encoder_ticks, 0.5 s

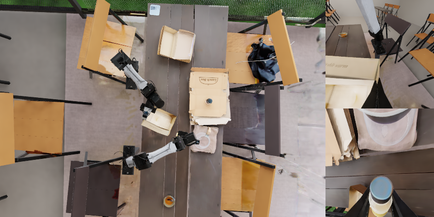R joints 26 114 96 -61 -2 35, 381 -118 121, 16 13 -98, -14 -98 -15, 37. L joints -45 74 43 -17 56 40, 113 -5 190, -32 -85 -42, -94 34 3, 1. Camera 228 8 1987, 0 3 -100, 100 4 0
2344,3341,3139,1357,2021,2442,37,1533,2890,2543,1857,2686,2498,1

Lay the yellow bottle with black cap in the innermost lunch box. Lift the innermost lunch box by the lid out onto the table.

2345,3348,3156,1313,2015,2441,26,1521,2972,2453,2036,2695,2508,0
